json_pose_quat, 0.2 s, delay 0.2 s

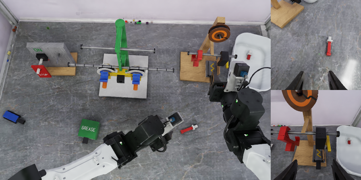R 426 -273 179, 94 -1 -35, -1 -100 -1, 54. L 267 -101 82, 38 -64 -67, -86 -51 -1, 42. Camera 142 2 817, 33 1 -94, 3 -100 0
{"right": {"position": [0.426, -0.273, 0.179], "rotation": [0.000, 0.821, -0.006, 0.571], "gripper": 0.054}, "left": {"position": [0.267, -0.101, 0.082], "rotation": [0.199, 0.792, -0.453, 0.357], "gripper": 0.042}}

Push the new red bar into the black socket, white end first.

{"right": {"position": [0.479, -0.278, 0.164], "rotation": [0.008, 0.817, -0.017, 0.576]}, "left": {"position": [0.261, -0.180, 0.038], "rotation": [0.228, 0.754, -0.521, 0.329]}}
